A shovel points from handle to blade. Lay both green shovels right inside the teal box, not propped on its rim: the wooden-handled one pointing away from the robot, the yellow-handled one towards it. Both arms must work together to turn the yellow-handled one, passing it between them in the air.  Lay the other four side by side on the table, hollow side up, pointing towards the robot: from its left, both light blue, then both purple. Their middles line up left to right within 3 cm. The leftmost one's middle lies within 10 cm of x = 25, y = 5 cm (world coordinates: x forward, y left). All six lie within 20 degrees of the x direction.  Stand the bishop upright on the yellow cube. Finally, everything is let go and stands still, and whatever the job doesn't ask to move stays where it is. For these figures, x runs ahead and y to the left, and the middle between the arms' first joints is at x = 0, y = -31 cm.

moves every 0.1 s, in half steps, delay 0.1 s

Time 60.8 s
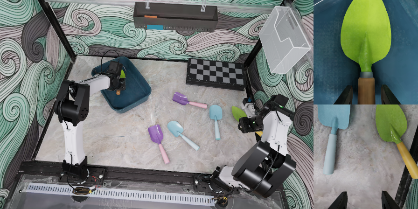C560 R609691333501597526599495515047 L449716410497587550600500506039

R554504505516460465500 L501426492
R555502507516460463500 L501394492
R545498509512468469500 L504388498506500498500
R541500507510470471500 L504376496508500498500
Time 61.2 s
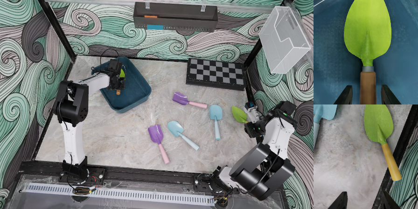C560 R617693332509594533593480530047 L448709409496588548600501506039

R541500507510472471500 L503380490
R540500505508474471500 L503390484
R543500507508472471500 L504386474502500500506
R543500509508474471500 L504390466500500500506
